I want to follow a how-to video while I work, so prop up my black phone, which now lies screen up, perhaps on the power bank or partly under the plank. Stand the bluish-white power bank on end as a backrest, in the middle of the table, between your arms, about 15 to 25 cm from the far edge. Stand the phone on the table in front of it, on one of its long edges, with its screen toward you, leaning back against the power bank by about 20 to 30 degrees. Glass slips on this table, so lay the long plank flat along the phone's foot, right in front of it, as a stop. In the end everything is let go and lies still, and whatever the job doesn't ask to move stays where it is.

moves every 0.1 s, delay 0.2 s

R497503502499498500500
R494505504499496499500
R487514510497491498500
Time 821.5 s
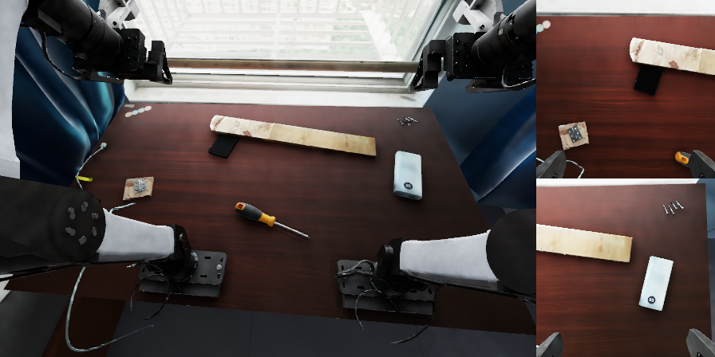C557 R576565337502588547600501492094 L439563347502587549600501493095

R480521515496486496500
R475528520494483495500
R474529522494481494500
R480522519496484495500
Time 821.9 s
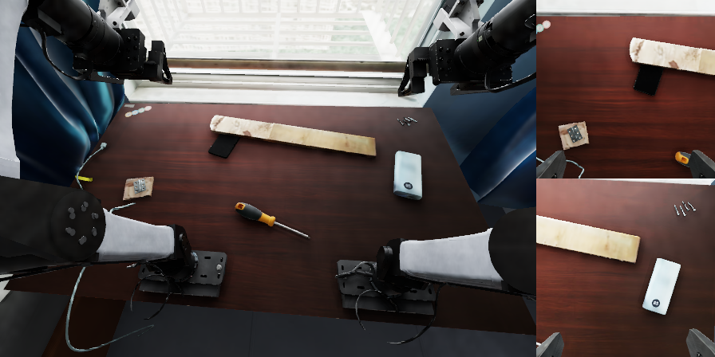C557 R571570340499590544600500502094 L439563347502587549600501493095

R481522518497484494500
R479523519497483494500
R480521516497484495500
R478523518496483495500
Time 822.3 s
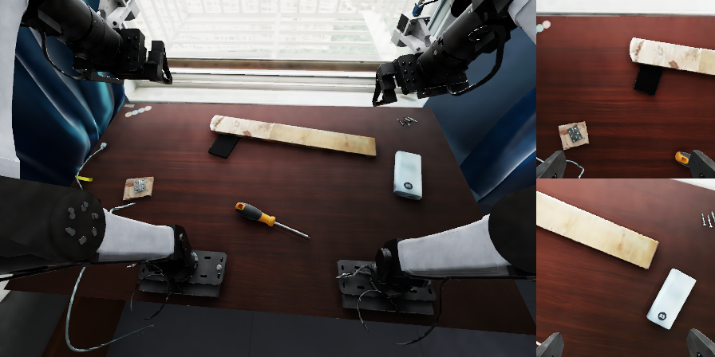C557 R563578346496592538598497519094 L439563347502587549600501493095

R477525519495482495500
R479521516496484495500
R478524517495483495500
R478522518496482494500
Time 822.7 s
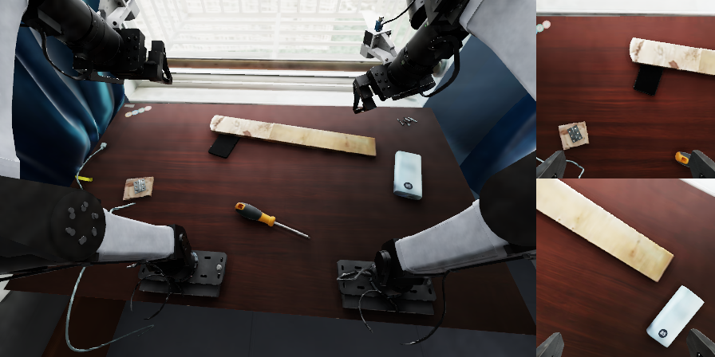C557 R556586351493594532593494536094 L439563347502587549600501493095

R480519516497483495500
R478519518497482495500
R477518520498481495500
R479514518498483496500
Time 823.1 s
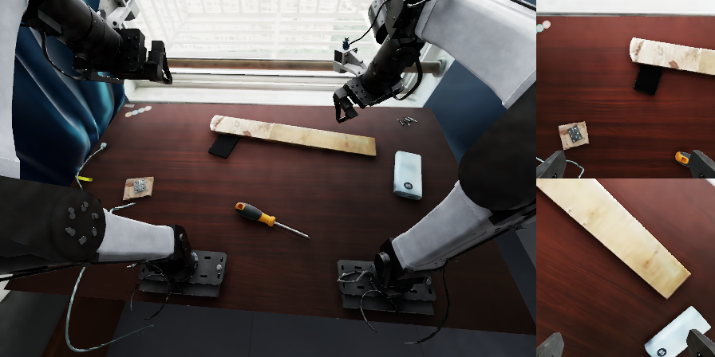C557 R549595356493597524586494551094 L439563347502587549600501493095

R477518519497482496500
R476519519496481495500
R478516517497483496500
R476519516496482495500
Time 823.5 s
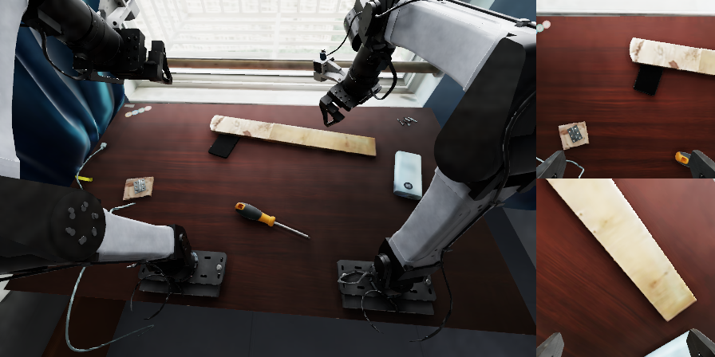C557 R542602362492598520576493565094 L439563347502587549600501493095

R476521515495481495500
R479517514495483495500
R478521512494482495500
R478523511493481494500
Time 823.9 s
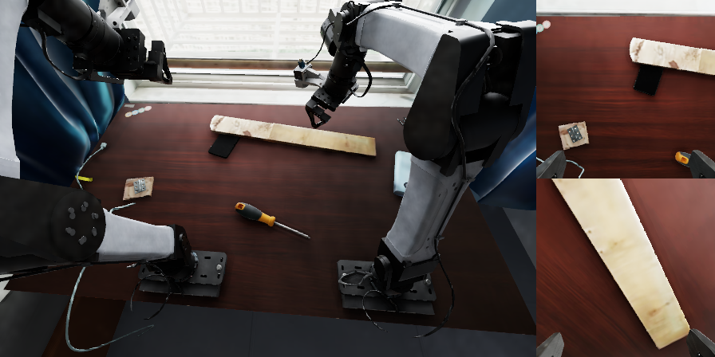C557 R534609369493599516563492577094 L439563347502587549600501493095

R481519509493483495500
R480522508492482495500
R482522505492482494500
R482520505492483494500
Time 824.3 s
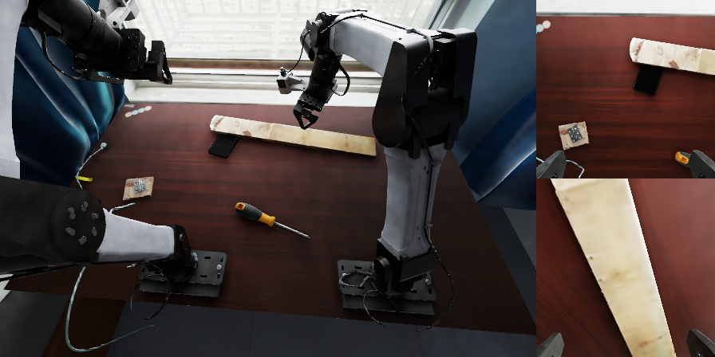C557 R527616376494599511549493587094 L439563347502587549600501493095

R488515499492487495500
R491513496492489495500
R494511494492490496500
R494511496493490496500
